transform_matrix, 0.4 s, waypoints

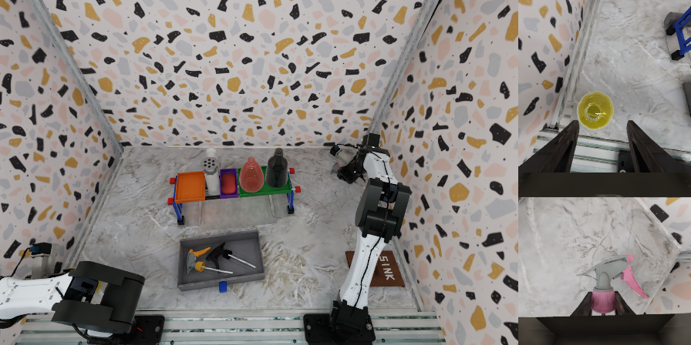R 529 -416 80, 45 17 -88, 65 -74 19, 30. L 113 458 143, 65 6 -76, 14 -99 5, 60. Camera -128 -58 873, 64 -2 -77, -1 -100 1
right matrix: 0.613 0.648 0.452 0.529 0.655 -0.737 0.167 -0.416 0.441 0.194 -0.876 0.080; gripper: 0.030
left matrix: 0.747 0.144 0.649 0.113 0.140 -0.988 0.059 0.458 0.650 0.047 -0.758 0.143; gripper: 0.060

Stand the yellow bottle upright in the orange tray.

right matrix: 0.412 0.791 0.453 0.485 0.780 -0.563 0.274 -0.362 0.472 0.240 -0.848 0.124; gripper: 0.000
left matrix: 0.749 0.176 0.639 0.127 0.140 -0.984 0.106 0.472 0.648 0.010 -0.762 0.123
